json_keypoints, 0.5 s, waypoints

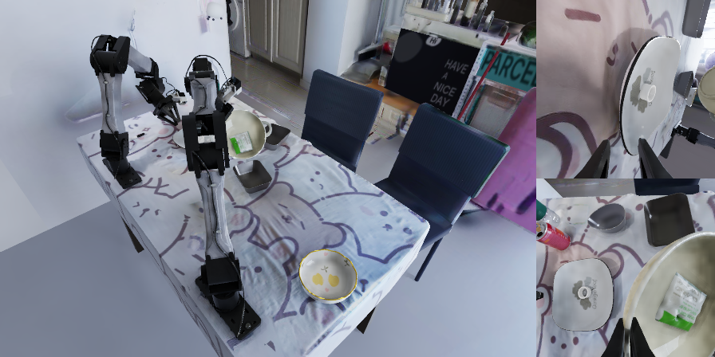R 329 127 199, 54 32 -78, 22 -95 -24, 6. L 280 415 65, 23 -73 -64, 18 -62 77, 29. Camera -189 -709 791, 48 57 -67, 76 -65 0
{"right": {"points": [264.3, 88.5, 292.6, 326.3, 139.1, 202.2, 331.8, 114.8, 196.1]}, "left": {"points": [252.7, 503.2, 142.2, 284.7, 400.3, 84.0, 275.7, 430.5, 46.3]}}

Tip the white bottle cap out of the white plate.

{"right": {"points": [261.5, 86.6, 291.8, 322.9, 134.7, 200.0, 327.4, 115.8, 195.3]}, "left": {"points": [252.7, 503.2, 142.3, 284.7, 400.3, 84.1, 275.7, 430.6, 46.4]}}
